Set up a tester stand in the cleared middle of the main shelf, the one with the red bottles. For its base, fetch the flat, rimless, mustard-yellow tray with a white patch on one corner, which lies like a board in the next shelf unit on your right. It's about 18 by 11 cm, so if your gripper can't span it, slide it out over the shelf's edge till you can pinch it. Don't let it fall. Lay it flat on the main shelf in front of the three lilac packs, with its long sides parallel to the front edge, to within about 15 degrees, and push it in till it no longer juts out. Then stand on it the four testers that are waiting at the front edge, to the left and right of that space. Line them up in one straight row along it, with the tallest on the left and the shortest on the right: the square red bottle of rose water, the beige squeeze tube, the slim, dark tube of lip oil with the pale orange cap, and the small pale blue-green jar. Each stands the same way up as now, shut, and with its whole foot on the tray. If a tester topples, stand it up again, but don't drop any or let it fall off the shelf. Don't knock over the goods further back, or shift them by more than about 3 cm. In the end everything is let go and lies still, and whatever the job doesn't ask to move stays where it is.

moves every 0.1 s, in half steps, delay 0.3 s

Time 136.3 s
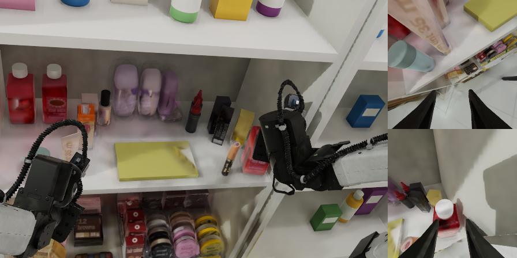C541 R575641419514540591599497486047 L461668373496569572597521485058

R478492516502492502500 L494420550533498486500
R478492516502492502500 L504428544530504494500
R481492515502492502500 L507438536527504497500
R485490511502496502500 L507440534527504497500
R490488508 L505440534527504497500
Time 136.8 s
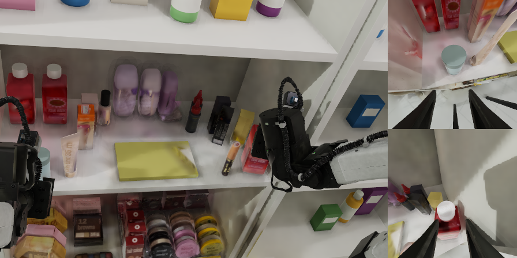C541 R574641420512540591599497488047 L453663377496564577600503503058

R493488505 L505440534527504499500
R498494502 L504444531525504499500
L502454523520502500500
L501470515514502501500
L501486504
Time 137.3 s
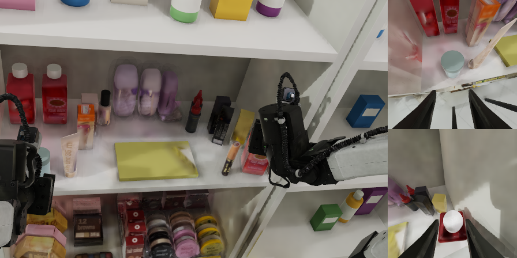C541 R572640422510540591599498490047 L454658380498558582600501502058

L500498500
hold
L498504498
L498504498
L500504498
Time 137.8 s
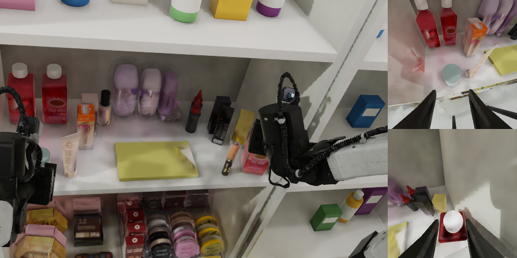C541 R572640422510540591599498490047 L454655381498553584600501501058

L500504498
L498504498
L498504498
L500504498
L500504498
L500504498
L500504498
L500504498
L500504498
L500504498
R500498508 L500504498
R501496516 L500504498
R499496516500500502460 L498504498
R500498512500498500460 L498504498
R497502505500496500472 L498504498
R495502505500496500472 L500504498
R495502505500496500472 L500504498
R495486507
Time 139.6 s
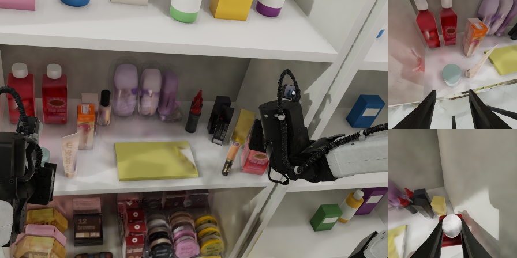C541 R572640423512539591599498488029 L454655381498553584600501501058

R493470507 L498504498
R474454517500486500490 L498504498
R455440530500476500490
R429438537504466503490
R407446538505458505490
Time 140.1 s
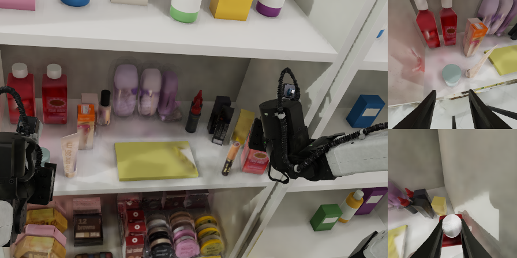C541 R571639424510541591599497490029 L454655381498553584600501501058

R398470518504468501490
R398480502504482501490
R390476488505490503490
R388470480507494504490
R396472477507500504490
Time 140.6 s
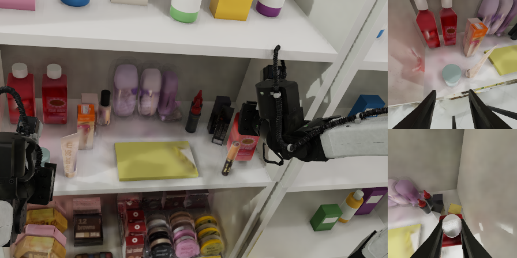C541 R558636429495544590600495508029 L454655381498553584600501501058

R403480475505506503490
R400484472506508501490
R394484467506510501490
R391482464506510501490
R391482464506510501490
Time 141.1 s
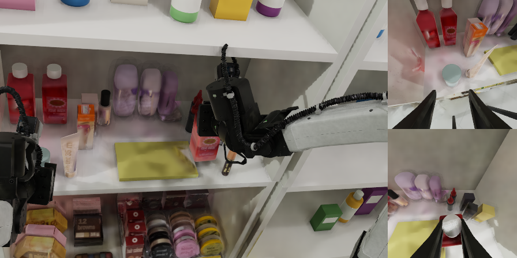C541 R533636424487544589598493517029 L454655381498553584600501501058

R393484466506510501490
R396482469505510503490
R417482477507508507490
R438482485506504509490
R475484493507506507490
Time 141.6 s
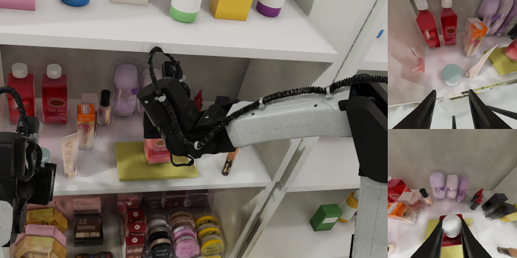C541 R505636417485543589598494519029 L454655381498553584600501501058

R496482499505508503490
R504480501505508503490
R505478503505508503490
R506478501505508503490
R506478501505508503490
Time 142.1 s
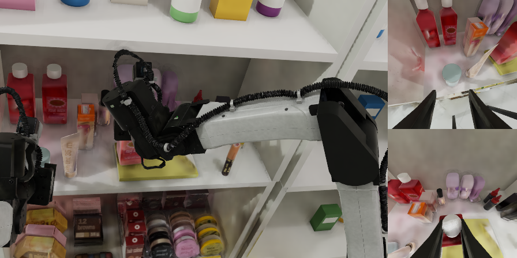C541 R496636415482542589598497521029 L454655381498554584600501501058

R506482501505508503490
R504486501504506503490
R502494500
R500498498
hold
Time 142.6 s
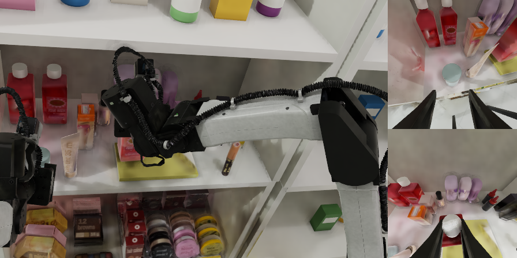C541 R497634415485540590598498518029 L454655381498554584600501501058

hold
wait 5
R501506494 L501504506
R502512488 L500508512
R503516486500502500490 L498514528
R504522489 L498510549506500501500
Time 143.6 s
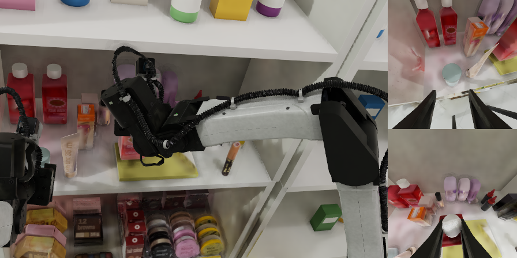C541 R497634415485539591599498517029 L454656381498554584600501501058

R507528493 L496498571514500501500
R511534498 L495482589524500503500
R510534500 L494460591530498502500
R510532500 L496452583530498502500
R510526500 L498448563528498504500
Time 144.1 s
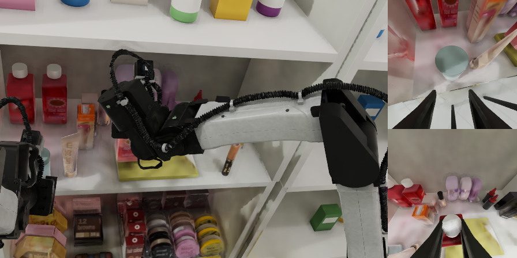C541 R496634413484539591599500517029 L454669382499565576600500501058

R510524500 L498452551524498503500
R510522500 L498456540522498502500
R510522500 L499460536518498502500
R508518502 L499462535518498502500
R502508502 L500464533516498501500
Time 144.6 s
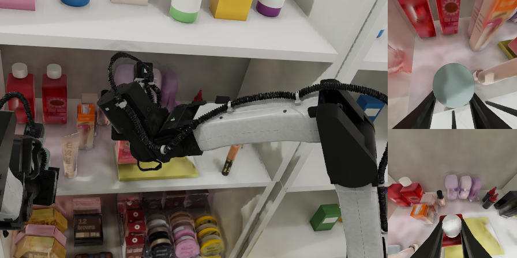C541 R497635413485539591599499517029 L453668388499560580600500501058

R500508500 L498468528514498501500
R500508500 L498476520510498500500
R502508500 L498488510
R500508500
R500508500
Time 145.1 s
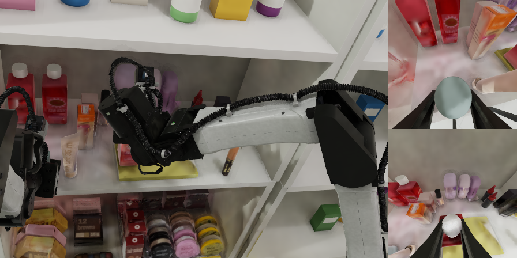C541 R497637413486539591599499516029 L453663393498555584600502501058

R500508500
R500508500
R500508500
R500506500
R500508498
R500506498
R500506498
R500506500
R500506498
R500506498
R500506498
R500506500
R500506498
R500506498
R500504498498498498520 L500502498498500500460
R500502500498498498520 L500502498498500500460
R503492486498498498518 L502494490498500500460
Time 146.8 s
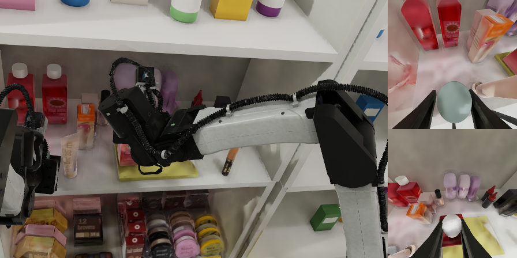C541 R497637413486539591599499516029 L453663393498554584600501502058

R506478471 L503486484498500500460
R522462449 L508476461498500500460
R539448428 L512468439
R569438428501498506500 L516474420496494499490
R592424439500498518500 L519498406488488500490
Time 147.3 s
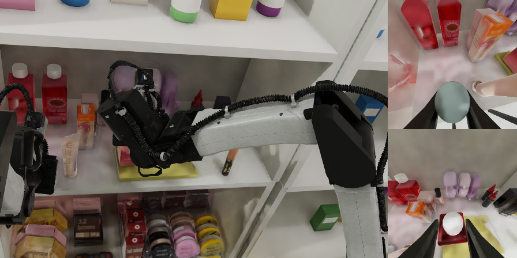C541 R497639411486540590599497517047 L453661392498555584600501502041

R611436465498492518489 L538506440488480500490
R611452484493486515489 L554506476492474498490
R613472498487480512493 L576506505496480499490
R613482508486474507500 L583488525502482498490
R614482513486472507500 L595472545509490496490
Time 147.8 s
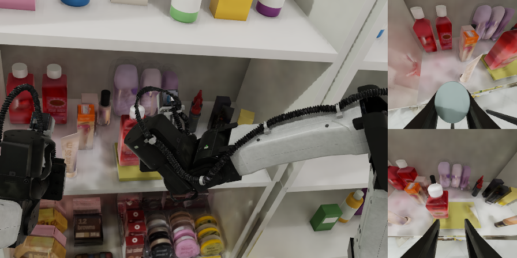C541 R516638398482545588597495523037 L464654383498552585600501501041

R608478509490468510500 L609468556511500494490
R596482519495474513500 L611480557507504497490
R590488528503480515500 L611484557507506497490
R568504528504490509500 L605486556506502499490
R553512523504500503500 L600492551504498501490
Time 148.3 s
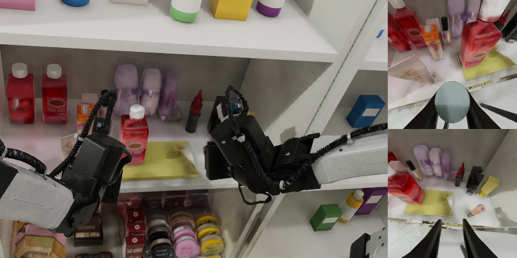C541 R545643401476556580595498531037 L488656388503557582600503495041

R516492513505498505500 L600494549504498503490
R496474509509496508500 L601498547501498504490
R488466510510496510500 L584502558499498504490
R488468508510496510500 L566504570500498502490
R489468506508496510500 L539508581
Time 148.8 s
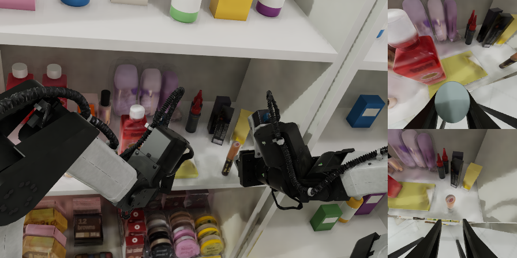C541 R558650404479559578596496529037 L514655399509556582599503487041

R491470506509496508500 L526510585
R491472506507496507500 L511506578500496502490
R493474505507498507500 L503502566502496500490
R495482503505498507500 L499502536
R498488502 L499504516
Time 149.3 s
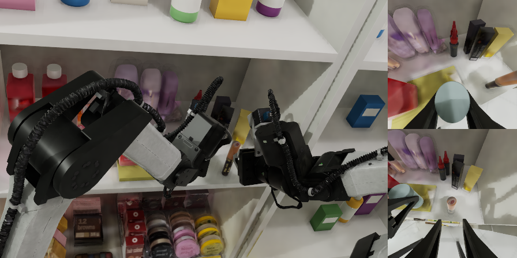C541 R557648405477557579595497531037 L528655415510554583599501488041

R500496502 L497506505
L497504505
R500504498 L495504505
R500504498 L495504503
L496504501
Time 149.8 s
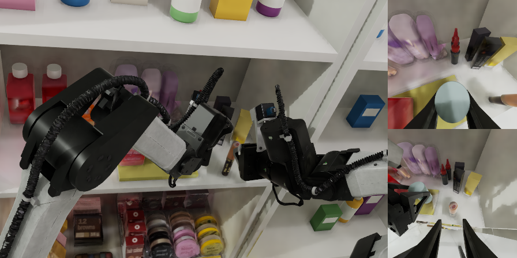C541 R556645405474554580595500531037 L528655419509553584599501489041

hold
hold
hold
hold
hold
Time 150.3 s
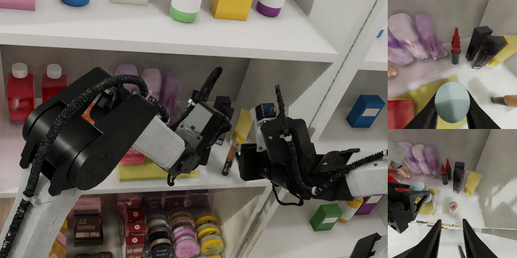C541 R557646405474554580595499531037 L527656419509554584599502488041

R485496515503498505500 L505506507502500498490
R469492531508494510500 L510512512505500495490
R466506548506494509500 L505524507502500498490
R467518561507494507500 L502524502502500498490
R482526551502498500500 L501506504
R492528539497502495500 L500506502
R491508527 L500506500
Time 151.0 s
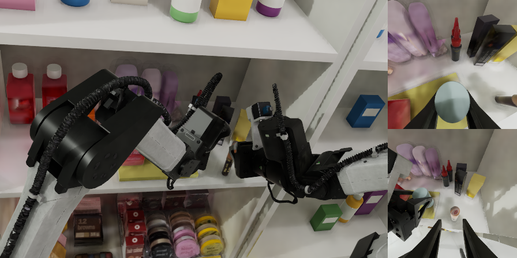C541 R555649410473554580595501532037 L528660419509556583599503488041

R488494520 L500506500
R484484517 L500506500
R484482517 L498506500
R484482517 L498506500
R485482515 L496506497
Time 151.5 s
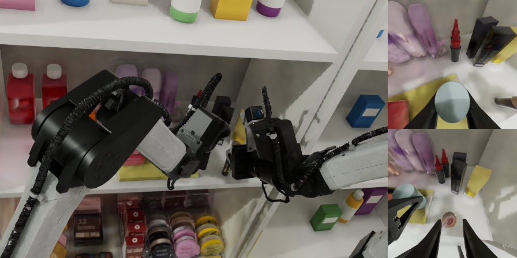C541 R555655413476557579595499531037 L528660420509555583599502488041

R489486512 L496506497
R495496507 L497506495
L497504495
L496506497
L496506497
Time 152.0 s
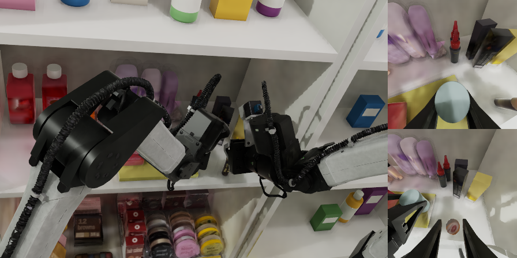C541 R554652415474555579595500531037 L528660420510553584599501488041

L496504497
L496504497
L496506497
L496504497
L496504497
L496504497
L496504497
L496504497
L496504497
L496504497
L496504497
L496504497
L496504497
L496504497
R500498500502500500463 L496504497498500502515
R500498500502500500463 L496504497498500502515
R500500500500500500482 L496504497498500502514
R502500498500500498481 L506492501
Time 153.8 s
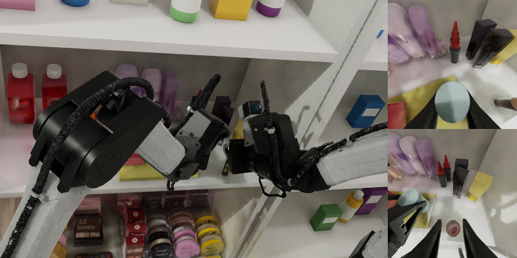C541 R553653415474555579595499531019 L528660420510553584599501488041

R502502498500500498481 L513484507505500497500
L513484507505500495500
L513466505505500495500
L512450502505500497500
L506424489
L502396480505498497500
R502486498 L499392443507498493500
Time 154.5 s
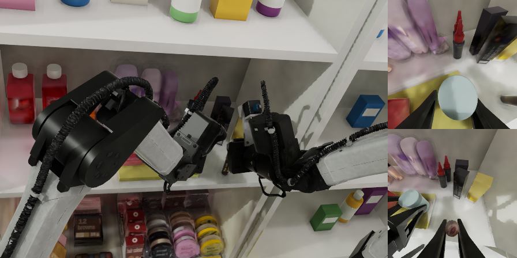C541 R553653415474555579595499531019 L526663419507557582599504488054

R503472496 L496408409510498492500
R494444489498502498490 L465448377500504498506
R485418481497504495490 L435482367489510506506
R448422473497510493490 L406482379486510507500
R420450462496514491490 L398472390489510504500
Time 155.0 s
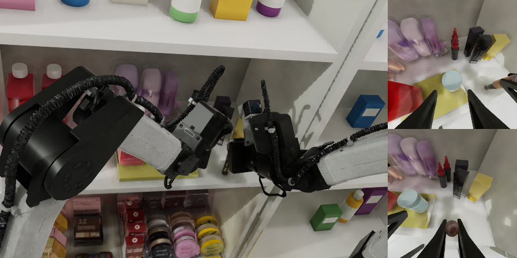C541 R553650415474555579595499531019 L526650406512556582599503484057

R391488454494508491490 L400468400489512502500
R378516455491502492490 L401476405489514504500
R387522471495498497490 L404484407487516504500
R391514484498494502490 L404492407485516505500
R440522506496500499490 L408494408485518503500
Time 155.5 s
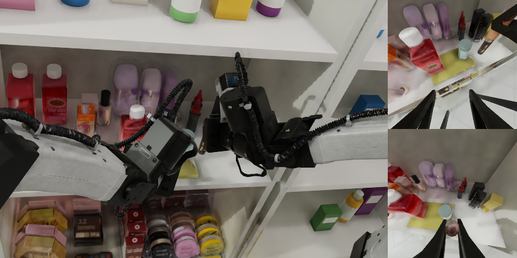C541 R530636409470552580594499535019 L505645384514562577598505478059

R478532520495504495490 L412492409484520501500
R501528516496506497490 L416486418490518498500
R504516513 L421478427495516495500
R500506508 L437474459503506496500
R499506504 L454470487511498498500
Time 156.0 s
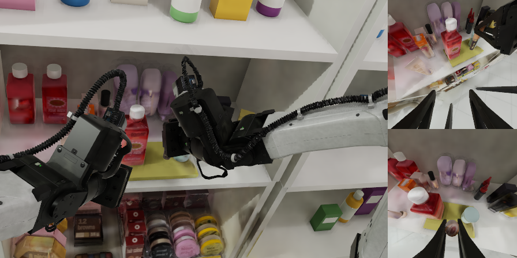C541 R517641409469554578592498538019 L484638369518563576597502475059

R499506504 L484480499509500498500
R501508504 L500484500507504497500
R501506504 L506486499505504497500
R500504502 L506488499505504497500
R500502502 L506488499505504497500
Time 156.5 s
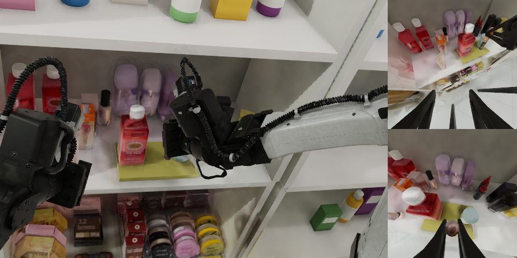C541 R517641409469554578593498538020 L473633366516560579598502479059

L506486501507504497500
L506488501505504497500
L504490503
L502492502
L502492502
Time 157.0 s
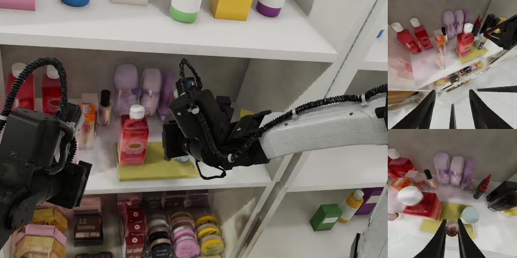C541 R517642410470555578593499537020 L474633365517560578597501478059

L502494502
L502494502
L500494502
L500494502
L502494502
L500496502
L499496504
L499494504
L500496502
L500494502
L500494502
L500496502
L502496502
L502496502
L502496502
R489506512500496502490 L502496502
R481510525501494504490 L502496502
R480518541503494505490 L500496502
R480520549504494503490
